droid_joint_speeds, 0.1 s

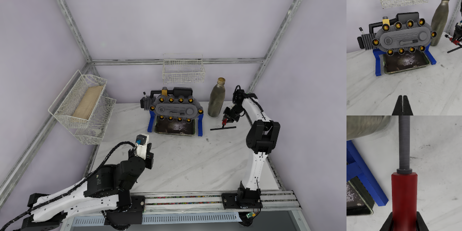R joints -5 125 115 -73 -14 28, 455 -305 125, 13 23 -96, -51 -81 -27, 24. L joints -72 38 53 -44 -49 -22, 178 156 318, 89 -32 -33, -34 -94 -1, 0. Camera -118 58 881, 64 -1 -77, -2 -100 0

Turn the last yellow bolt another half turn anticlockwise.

[-0.30, 0.46, 0.51, 0.22, -0.07, -0.89, 1.00, 0.00, 0.00, 0.00, 0.00, 0.00, 0.00, 1.00]
